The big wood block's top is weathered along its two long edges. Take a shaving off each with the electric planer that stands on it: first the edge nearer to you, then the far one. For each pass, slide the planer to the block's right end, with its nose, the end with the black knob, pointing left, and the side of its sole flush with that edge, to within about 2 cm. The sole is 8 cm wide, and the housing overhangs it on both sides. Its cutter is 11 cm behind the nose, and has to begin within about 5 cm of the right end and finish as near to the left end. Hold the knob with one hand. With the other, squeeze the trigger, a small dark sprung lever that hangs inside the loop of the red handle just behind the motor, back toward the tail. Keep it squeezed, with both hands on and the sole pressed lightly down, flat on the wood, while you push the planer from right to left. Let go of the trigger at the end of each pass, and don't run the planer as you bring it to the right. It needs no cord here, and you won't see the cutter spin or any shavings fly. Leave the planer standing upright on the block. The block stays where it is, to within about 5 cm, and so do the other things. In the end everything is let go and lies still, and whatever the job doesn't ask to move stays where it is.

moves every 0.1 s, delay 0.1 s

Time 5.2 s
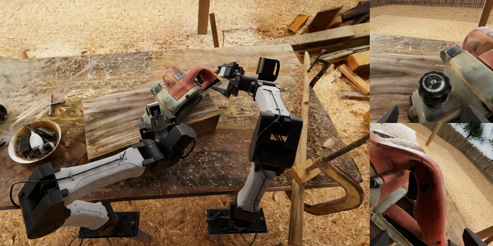C557 R527644403415522548530447579083 L471645358466522591594503535076

R477510517 L496510521
R479513520 L494511524
R488512518500503500500 L497508521
R494509518500504500494 L500505518501503499495
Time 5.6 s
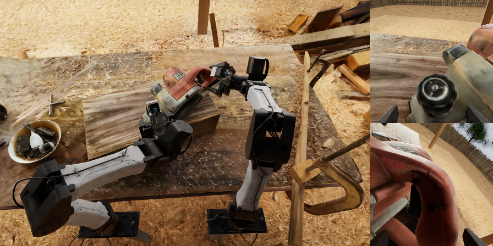C557 R518647406413522544528447580083 L469648363464522590593504536076

R496506517501504499494 L500504516501503499495
R496504516501504499500 L499505514
R496504514501503499500 L499504513
R498503512501503500500 L500502510
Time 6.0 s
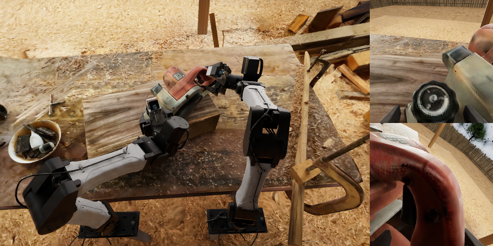C557 R515649409414522545528447580077 L468649367464522591593504536071

R499502512501503500492 L500502510500502499495
R499502512500503500492 L499503510500502499495
R497502512500503499495 L498503510
R498502511501503499500 L498503509
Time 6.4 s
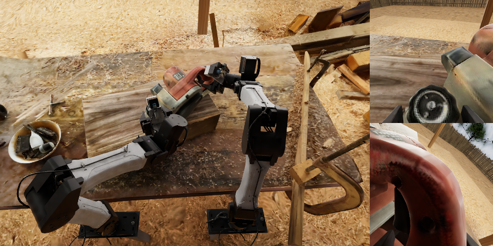C557 R514650411414522545528447580070 L468650369465522591593504535067

R500502509500503499500 L499502507
R502502507500503500500 L500502505
R503502506500503500500 L500502504
R503502505500503500500 L500502504
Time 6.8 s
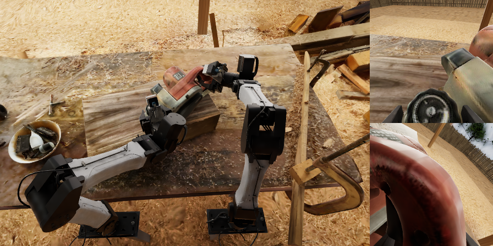C557 R513649412414522545528447580069 L468650370465522591594504535067

R503502505500503499500 L500502504
R503503504 L500502503
R502503503 L500501502
R501502502
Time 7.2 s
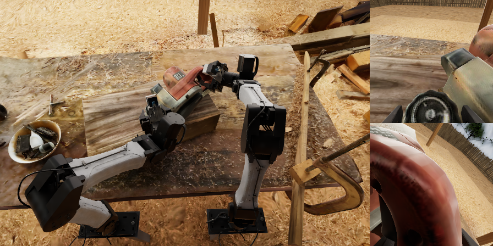C557 R513650413415523547530447579069 L468650371466522591594504534067

hold
hold
R500500499500500500460 L500500500500500500460
R500500499500500500460 L500500499500500500460
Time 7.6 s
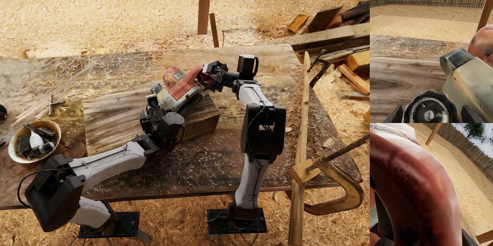C557 R514650414415523548530447579061 L467650371466522591594503534058

R500500499500499501460 L500500500500500500460
R499500498500499501460 L501500500500501499460
R499500498500499501460 L501500500500501499460
hold
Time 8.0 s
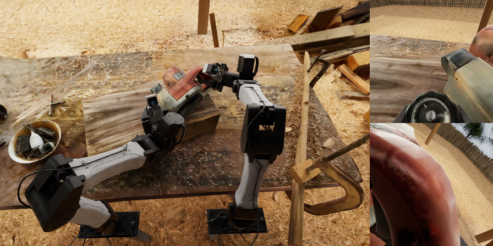C557 R514650414416523548530446579052 L467650371466522591594504534050

hold
hold
hold
hold
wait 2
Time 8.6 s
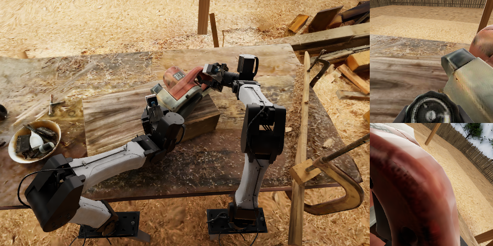C557 R514650414415522548531446579052 L467650371466522591594503534050

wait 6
R513502503498504499490 L508502500499503499490
R527504507497508498490 L516505501498507497490
R530505508497509498490 L517505502498508497490
R532505508497510498490 L518506502497509497490
R536506508497511498490 L520506503497509497490
R540506507496512498490 L522506503497510496490
R544506505496513498490 L525506503497511496490
R548506504497514498490 L527506504497512497490
R551507502496515498490 L528506504497513497490
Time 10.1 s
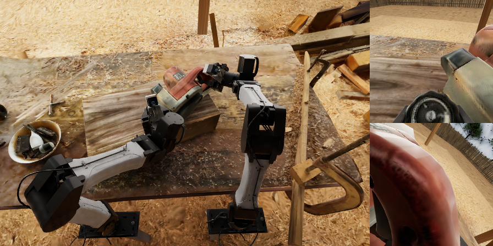C557 R514650414415522549531446578052 L468650371467522592594503533050

R552507501496516498490 L530506504498513497490
R552507501496516498490 L530506504498512497490
R552507501496516498490 L529506503498512497490
R551507501496516497490 L529506503498511497490
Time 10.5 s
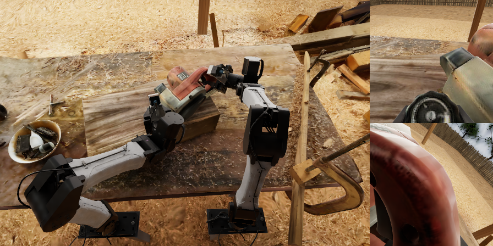C557 R519650413417521551534446577052 L470650372472523593596504528050

R551507501495517497490 L529506503499511497490
R551507501495517497490 L530506503499510497490
R551507500495517497490 L530506503499511497490
R551506500496517497490 L530506503498511497490
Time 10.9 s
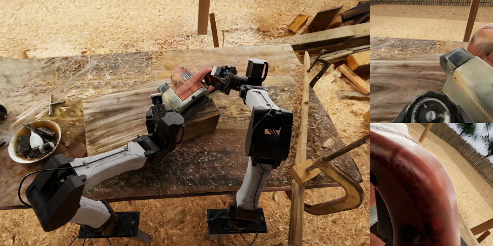C557 R523650412419521554536446576052 L473650372476523594597504524050

R551505500496517497490 L531506502498511497490
R551504500497517497490 L531507502498511498490
R551503500497517497490 L531507502498511498490
R551502500498517497490 L531507502498511498490
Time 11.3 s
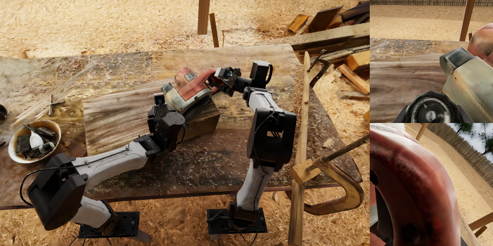C557 R527650410421521557539445574052 L475650373480523595598504520050

R551502500498517497490 L531507502498511498490
R550501500499517497490 L531508501498511498490
R550500500499517497490 L532508501497511498490
R550499500499517496490 L532508501497511498490
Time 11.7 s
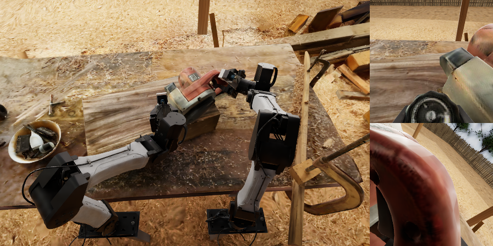C557 R531650409423521560541445573052 L478650373483523596599504516050

R550499500499517496490 L532508501497511498490
R549498500500517496490 L532509500497511499490
R548497500500517496490 L531509500497511499490
R548496500501517496490 L532510500497511499490
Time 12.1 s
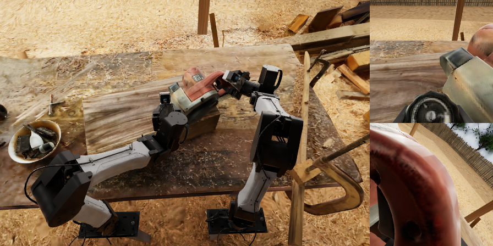C557 R535650407424520562544445571052 L481650374487523596599504513050

R548495500501517495490 L533510499497511499490
R549494500502517495490 L534511499497511499490
R548493501502516495490 L534511498496511499490
R548493501503516494490 L534511498496511499490
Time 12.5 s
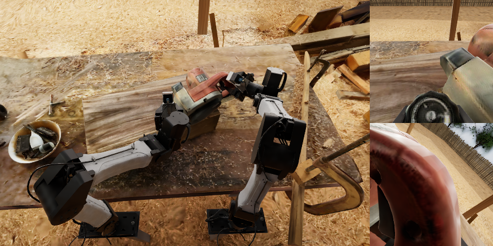C557 R539650406426520565546445570052 L484650374490523597599504510050

R547492501503516494490 L534512497496512500490
R547491501504516494490 L534512496496511500490
R547490501504516493490 L535513496496511500490
R534492501502513495490 L526510496497508500490
